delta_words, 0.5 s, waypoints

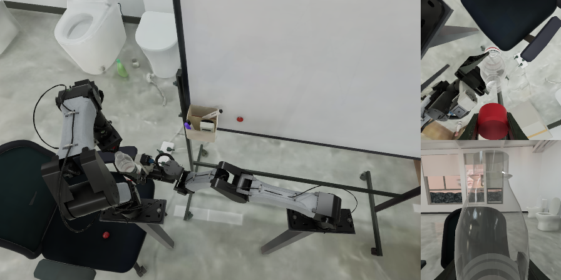R -318 880 384, -96 -23 14, 15 1 99, 60. L -314 721 381, 0 100 -1, -66 0 75, 30. Camera 1799, 0 87 49, 100 0 0

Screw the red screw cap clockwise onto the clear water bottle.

R right 0 tipaway 0 close 5 L down 24 away 2 tipnear 3 tipright 2 close 5
